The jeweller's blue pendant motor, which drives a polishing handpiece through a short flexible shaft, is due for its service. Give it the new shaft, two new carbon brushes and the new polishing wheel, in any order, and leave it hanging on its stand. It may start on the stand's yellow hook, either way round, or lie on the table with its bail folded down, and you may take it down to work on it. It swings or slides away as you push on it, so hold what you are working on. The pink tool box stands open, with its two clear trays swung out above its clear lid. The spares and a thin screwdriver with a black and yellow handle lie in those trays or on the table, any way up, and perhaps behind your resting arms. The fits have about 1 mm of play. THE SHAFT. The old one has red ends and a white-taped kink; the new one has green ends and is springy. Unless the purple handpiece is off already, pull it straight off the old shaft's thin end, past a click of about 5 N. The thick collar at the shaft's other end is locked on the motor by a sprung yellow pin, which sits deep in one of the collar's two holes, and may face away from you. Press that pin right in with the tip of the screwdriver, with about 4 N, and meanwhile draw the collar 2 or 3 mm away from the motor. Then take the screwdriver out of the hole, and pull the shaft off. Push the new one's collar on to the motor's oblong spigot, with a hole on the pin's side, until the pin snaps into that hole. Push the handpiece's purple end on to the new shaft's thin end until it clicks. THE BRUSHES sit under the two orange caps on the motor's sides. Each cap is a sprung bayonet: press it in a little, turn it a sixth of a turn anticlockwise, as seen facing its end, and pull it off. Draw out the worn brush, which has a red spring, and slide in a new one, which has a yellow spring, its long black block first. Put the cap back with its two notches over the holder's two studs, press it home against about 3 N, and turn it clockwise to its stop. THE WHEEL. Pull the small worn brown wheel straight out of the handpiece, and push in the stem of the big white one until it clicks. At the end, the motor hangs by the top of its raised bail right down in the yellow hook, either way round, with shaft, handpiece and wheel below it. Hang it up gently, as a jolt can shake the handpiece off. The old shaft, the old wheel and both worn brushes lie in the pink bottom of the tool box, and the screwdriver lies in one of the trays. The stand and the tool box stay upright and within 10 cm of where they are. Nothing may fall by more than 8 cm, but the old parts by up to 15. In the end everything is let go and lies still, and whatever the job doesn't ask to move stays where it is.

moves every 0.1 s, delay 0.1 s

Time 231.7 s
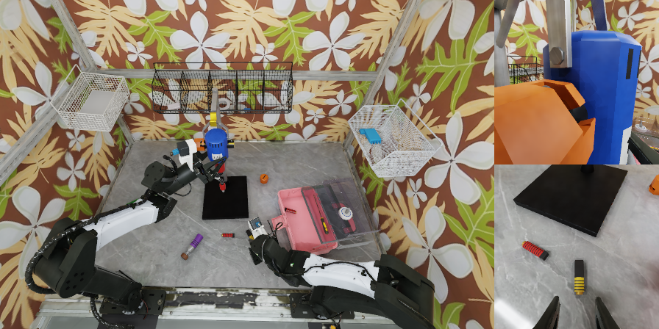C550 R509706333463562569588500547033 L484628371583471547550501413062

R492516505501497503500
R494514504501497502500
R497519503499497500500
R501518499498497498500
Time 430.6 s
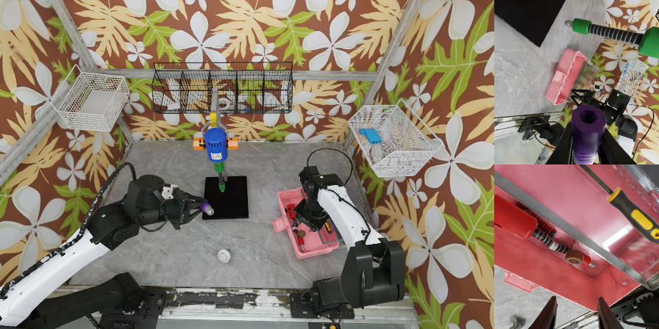C550 R555691337500600499573499432038 L471652338573552545530417547025

R502497505
R502497505
R502497505
R501497504
R501497504
R501497504
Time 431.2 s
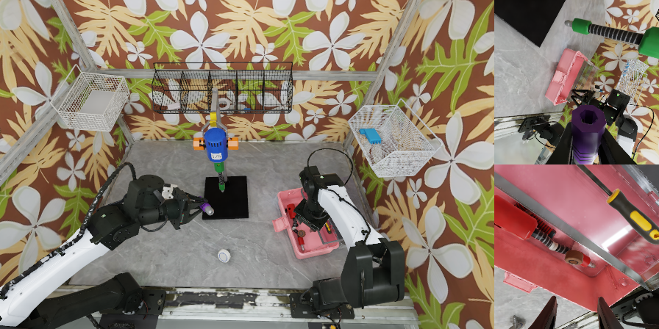C550 R555691337500600499574499432038 L471652338573552545530417547025

R500497504
R500497504
R500497504
R500497504
R500497504
R500498504
R500498503
R500499502
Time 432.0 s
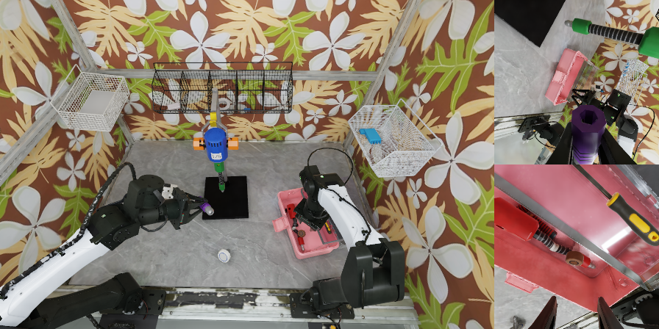C550 R555691337500600500574500433038 L471652338573552545530417547025

hold
R495500496498500495500
R490501491494499490500
R477505486493495484500
R469509480492493480500
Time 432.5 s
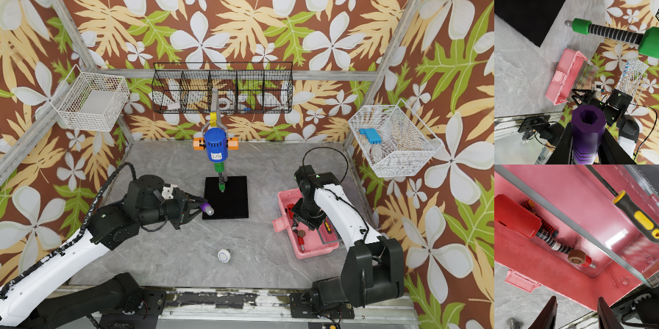C550 R553691337505600499576495435038 L471652338573552545530417547025

R467510478495491478500
R469509480499492478500
R469508482505491478510
R466507482509490477510
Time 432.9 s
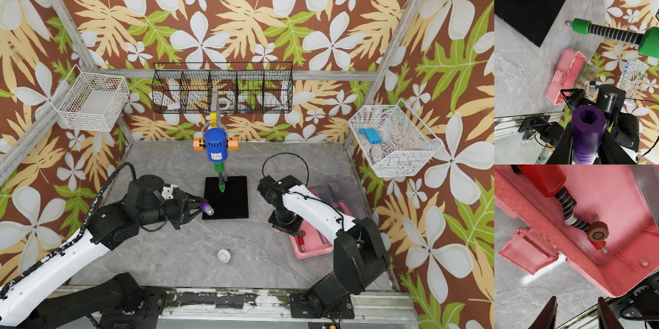C550 R538695332524597497584478450040 L471652338573552545530417547025

R461507482514490480514
R457506483518490483509
R452505487520495492512
R446505492521499501508
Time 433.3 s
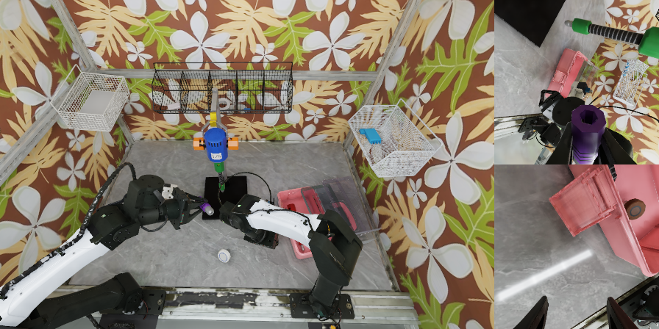C550 R523698327538592511587468463055 L471652338573552545530417547025

R445503494520505508510
R445502493518509511506
R444500491515512513500
R444500491513513515500
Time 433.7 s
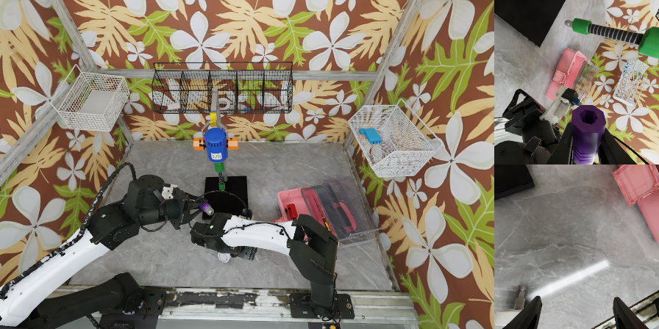C550 R501699323531590529590482461067 L471652338573552545530417547025

R451500491510513514500
R458501492508512513500
R471502494506510509500
R481503495504507505500
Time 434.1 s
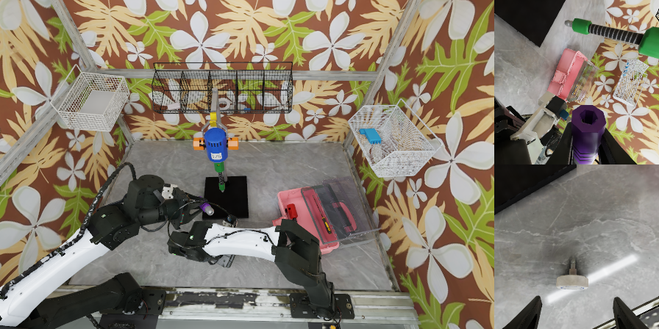C550 R483698320519592535588500452067 L471652338573552545530417547025

R497503495501504500500
R507503495499502497500
R510503496499502496500
R510503496499502496500
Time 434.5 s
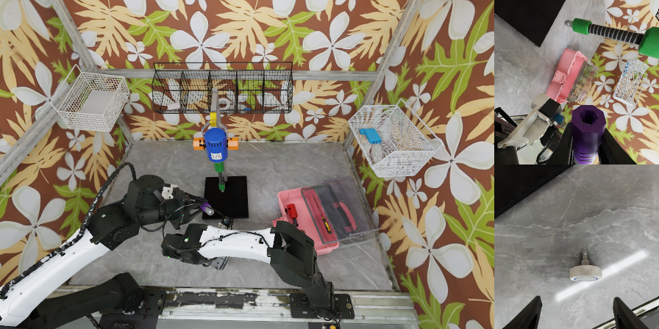C550 R479699320517592536586504449067 L471652338573552545530417547025

R510503496499502496500
R510503496499501496500
R510503496499501496500
R509503496499501496500
R509503496499501496500
R508503496499501496500
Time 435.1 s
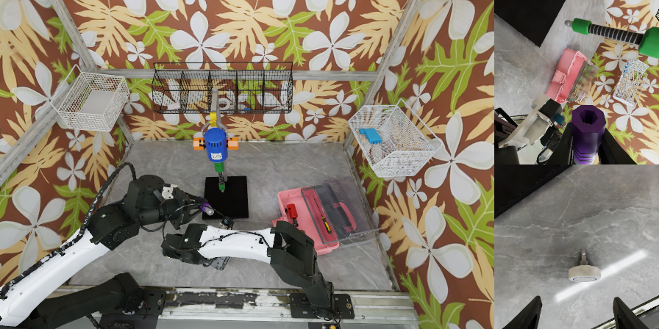C550 R480699319517592536586504448067 L471652338573552545530417547025

R508503496499501497500
R507503496499501497500
R507503496499501497500
R507503496499500497500
R507503497499500497500
R507503496499500497500
R507503496499500497500
R507503496499500497500
R507503496499500497500
R507503496499500497500
R507503497499500497500
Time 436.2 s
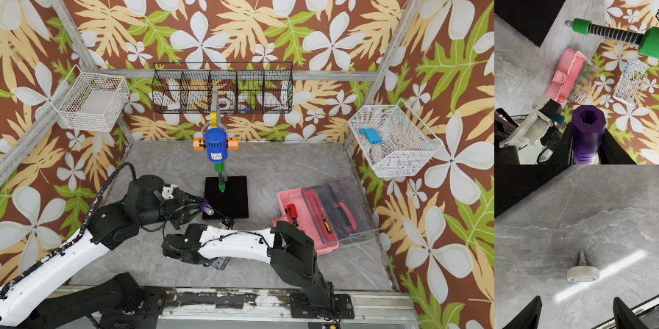C550 R480699319518592535585503448067 L471652338573552545530417547025

R505502497
R503501498
R502501498
R502501498
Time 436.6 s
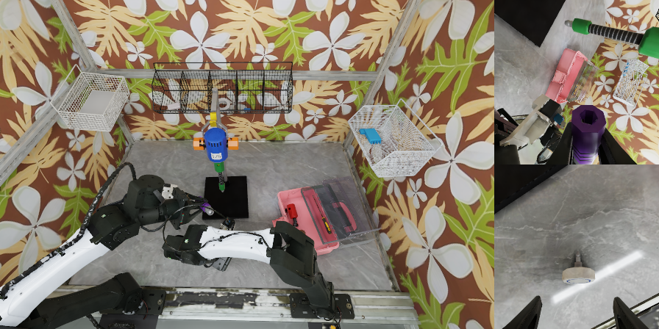C550 R482699319520591535586501448067 L471652338573552545530417547025

R501501498
R501500499
hold
R498512502500499501500
R495523506501498502500
R496532507501497502500
R494533509502497503500
R493528510502497503500
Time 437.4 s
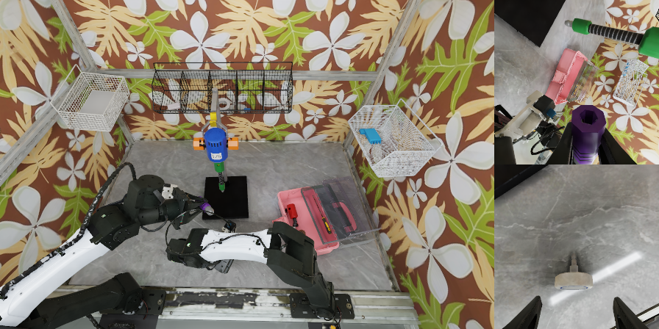C550 R483705318520591535586500449067 L471652338573552545530417547025

R494524510502497502500
R494520510502498502500
R496517509
R498516508501499500500
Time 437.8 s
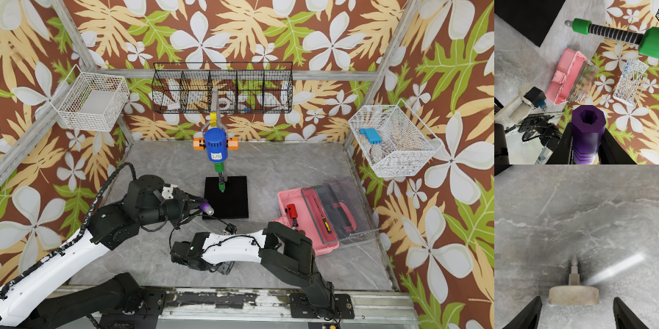C550 R483712319519592535587501451067 L471652338573552545530417547025

R499514508
R500513507
R500506505
R499500503
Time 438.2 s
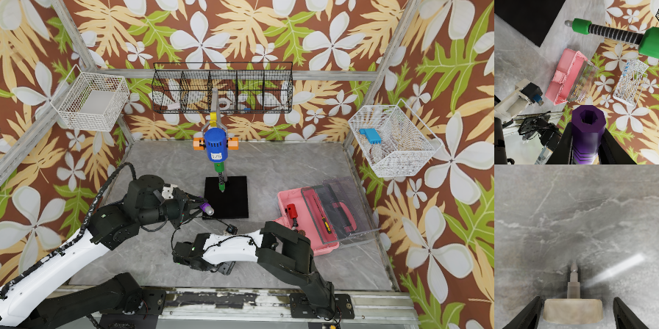C550 R483715320519592535587500451067 L471652338573552545530417547025

R498498504
R498498505
R498498505
R498498505
R498498505
R498498505
R498498505
R498498504
R498498503
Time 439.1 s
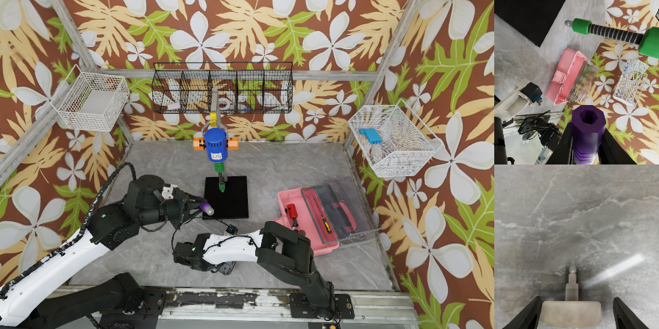C550 R484715320520592535587500451067 L471652338573552545530417547025

R498498503
R498498503
R498498503
R498498503
R497498503
R497498502
R498499501
hold
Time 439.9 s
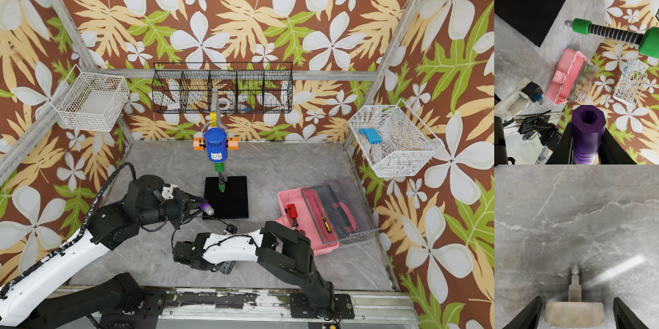C550 R483715320519591536588501452067 L471652338573552545530417547025

hold
R500501500500501500466
R500500500499501500466
R500500500500500500481
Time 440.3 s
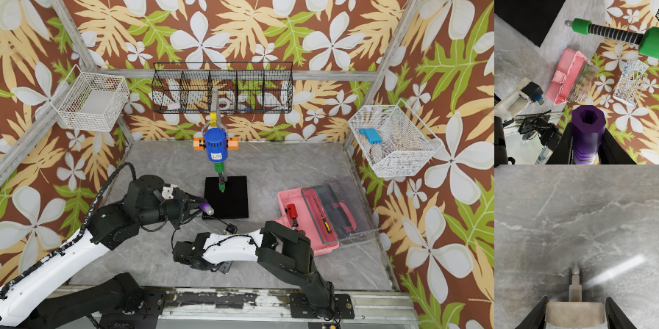C550 R483715320519591536588501452049 L471652338573552545530417547025

R500501500500500500489
R500501499499500500489
R500501500499500500489
R501501499
R502501499499500499490
R504489498
R505477497499501498490
R505467497
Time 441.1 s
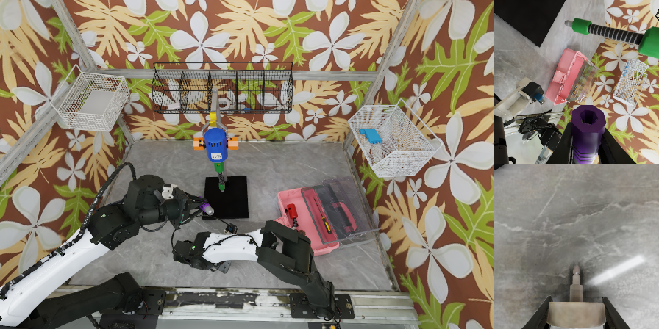C550 R483714321520591536588500452045 L471652338573552545530417547025

R504461498
R505466498500501500490
R505472498500501501490
R505485498
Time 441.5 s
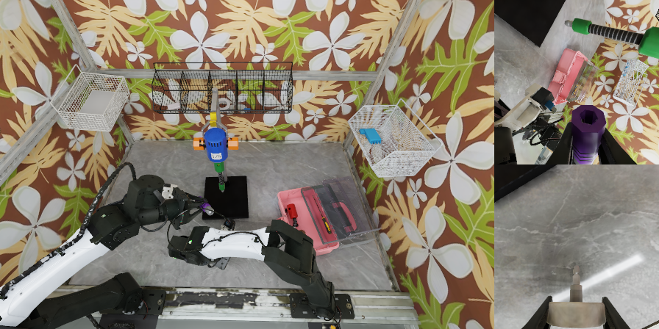C550 R482706321520591536588500452045 L471652338573552545530417547025

R504494499
R503498499
R502498499
R502498499
R502498499
R502498499
R502498499
R502498499
R502498499
R502498499
R502499499
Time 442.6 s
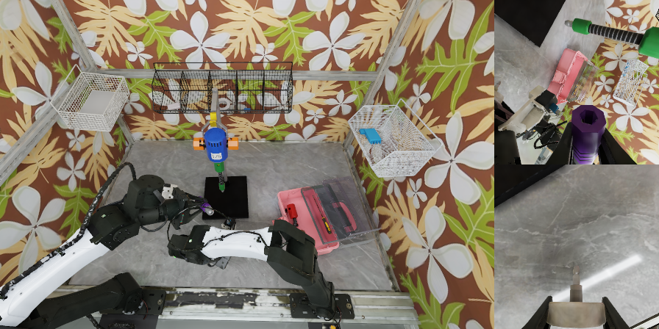C550 R483704321520591536587500451045 L471652338573552545530417547025

hold
hold
hold
hold
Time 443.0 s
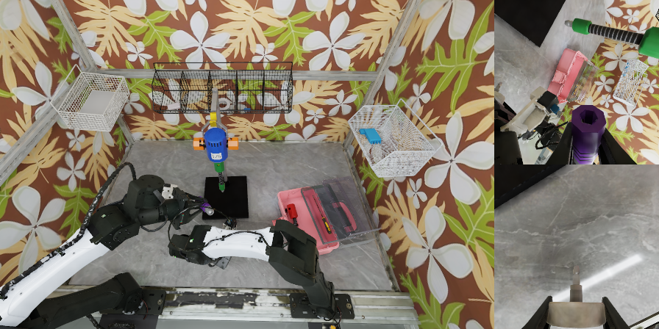C550 R483704321520591536587501451045 L471652338573552545530417547025

R498492498502494504490
R496483496505488508490
R494470490503484516490
R488460485500481523490
R485450486496480531490
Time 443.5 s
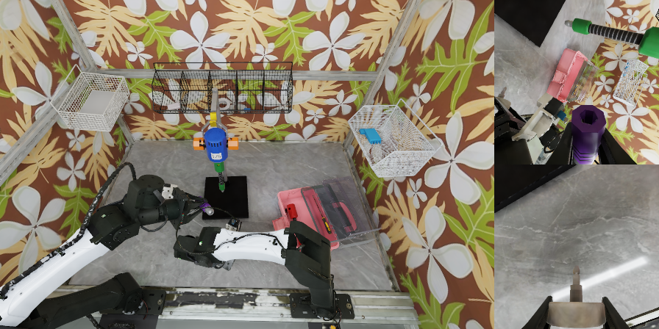C550 R485698319509592539590509458045 L471652338573552545530417547025

R483445486492480537490
R482434487491477545490
R480423488492474552490
R482414487500470555490
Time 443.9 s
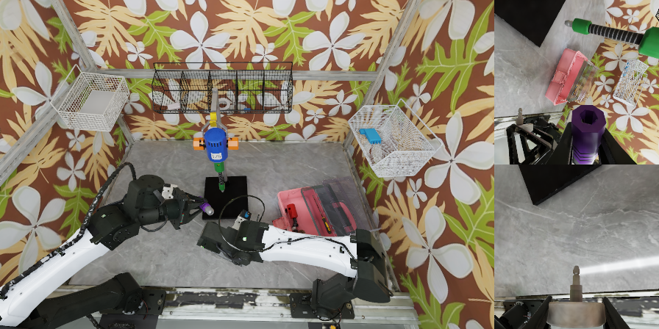C550 R487680316469589534586541470045 L471652338573552545530417547025

R482408486507467557490
R483414487515468551490
R484420490520470547490
R483434493523475538490
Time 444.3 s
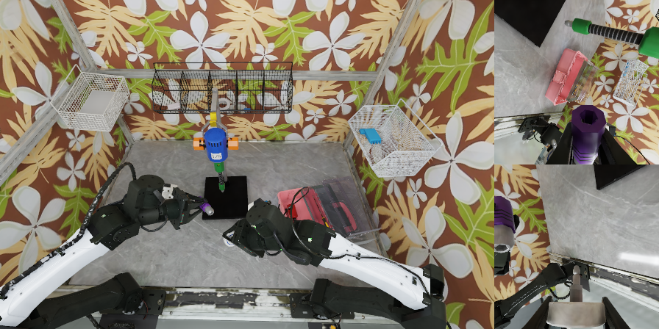C550 R490657315425561528560579488045 L471652338573552545530417547025

R484444495523478532490
R481456500520483524490
R478465504516487519490
R474477509512491513490
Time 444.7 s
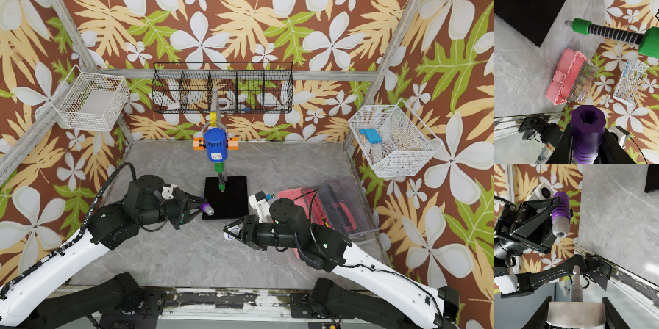C550 R490649315412540524542590505045 L471652338573552545530417547025

R472488513508493508490
R477487510507494507490
R483481505507494508490
R491479501506496507490
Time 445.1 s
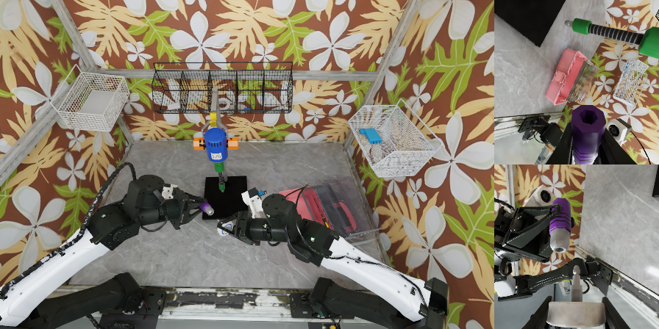C550 R485651319411539523541591508045 L471652338573552545530417547025

R496484500504498504490
R496484500504498504490
R496484500505498504490
R494481500505497505490
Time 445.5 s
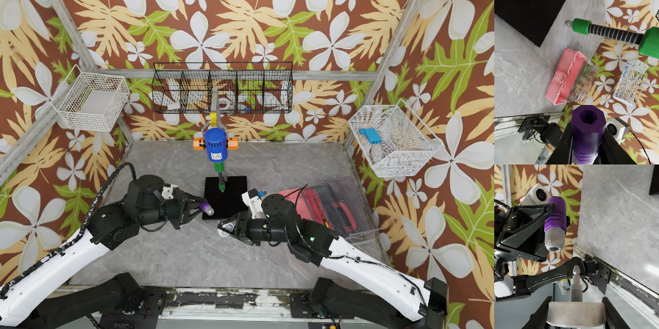C550 R486652319411540522543590507045 L471652338573552545530417547025

R493480501506497506490
R492479501506497507490
R491478501506497507490
R491478501506497507490
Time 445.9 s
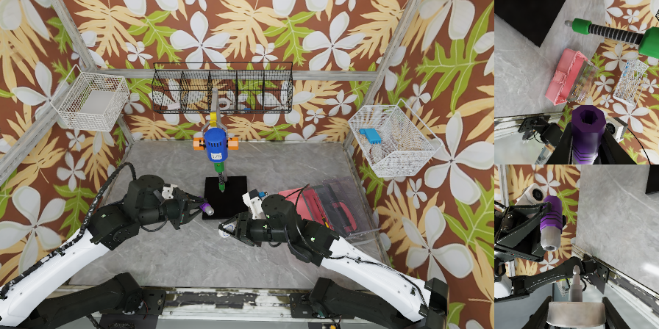C550 R486653318412541522544590506045 L471652338573552545530417547025

R492478501506497507490
R492478502506497507490
R492478502506497507490
R492478501506496507490
R491477501506496507490
R491478501506496507490
R500500500500500500490
hold
R499498500
R496493501502499503490
R493490501503498504490
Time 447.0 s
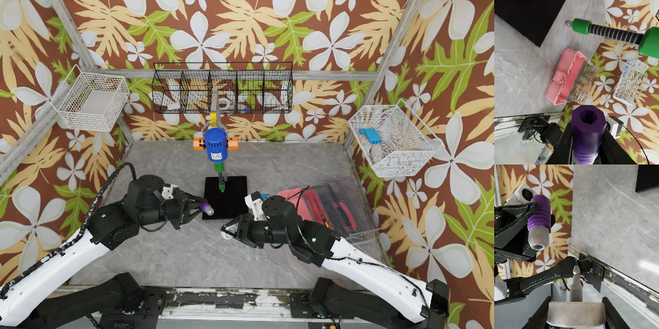C550 R488655318414545522547588503045 L471652338573552545530417547025

R493490501503498504490
R491484501504497506490
R486473502507496509490
R484467502509495511490
R484468503509495511490
R486468503509496511490
R487470502508496510490
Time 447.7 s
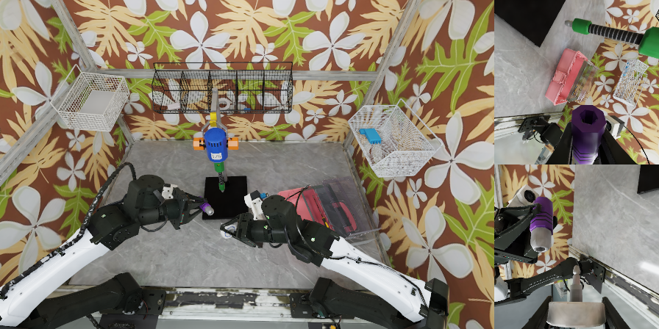C550 R487655319413544523546589504045 L471652338573552545530417547025

R488471501508496509490
R489472501508496509490
R489473501507496509490
R489473501507496509490
R489473501507496508490
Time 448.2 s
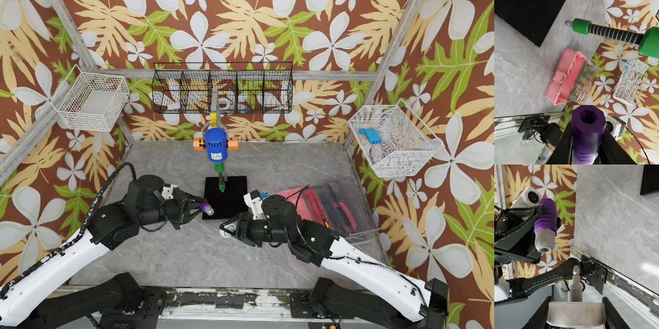C550 R487654319413543523545589504045 L471652338573552545530417547025

R489474501507496508490
R489474501507496508490
R489474501507496508490
R489474501507496508490
R489474501507496508490
R490476500507496508490
R493483499505496506490
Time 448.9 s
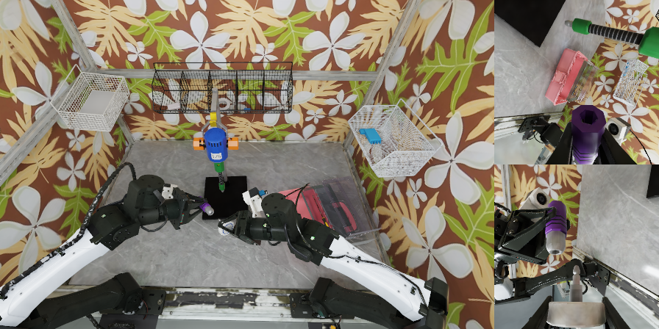C550 R486651320411540524542590507045 L471652338573552545530417547025

R495490498503497504490
R497494498502498502490
R497495499
R498495499
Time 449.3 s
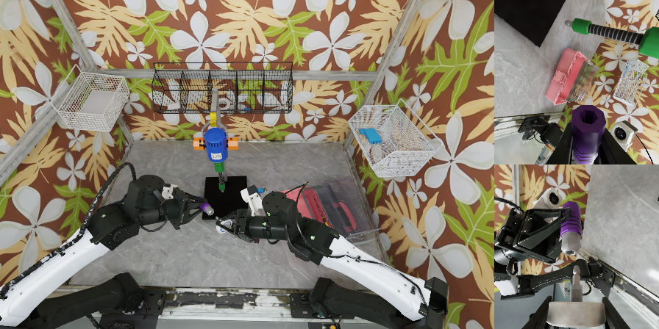C550 R485648320410536523539591511045 L471652338573552545530417547025

R498496499
R498496499
R498496499
R498496499
R498496499
R498496499
R498496499
R498497499
R499499499
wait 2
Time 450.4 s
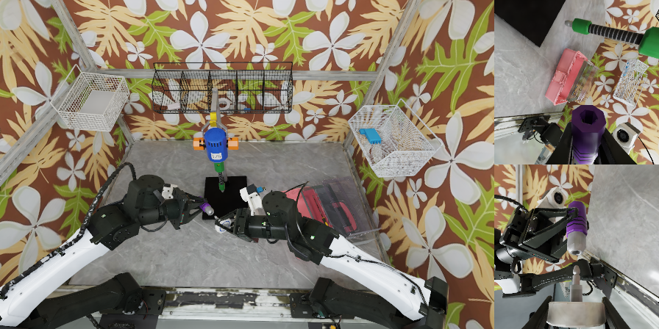C550 R484647319409535523538592512045 L471652338573552545530417547025

hold
R497500503500500501490
R495499505501501501490
R493499507
R495499506
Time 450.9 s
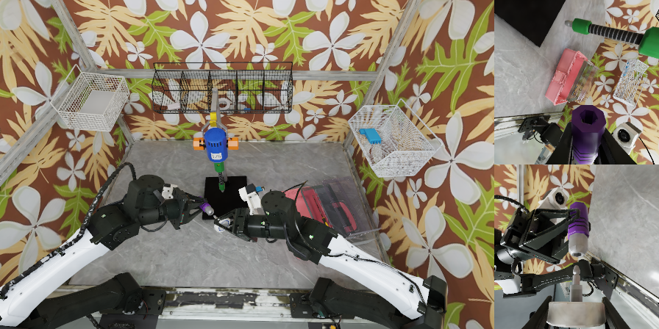C550 R483647320409534523538592512045 L471652338573552545530417547025

R495499506
R496500507
R498501504
R500502501
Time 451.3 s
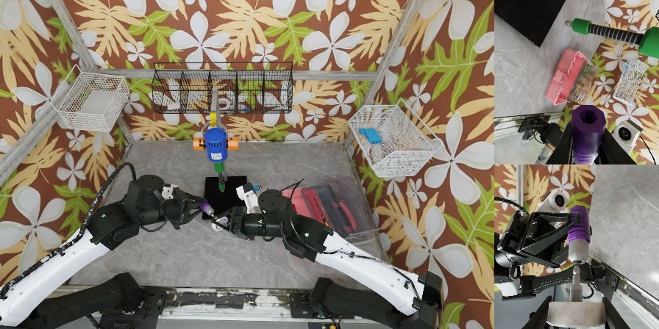C550 R481648321409534523538592513045 L471652338573552545530417547025

R502501500
R502502500
R503502501
R503502501
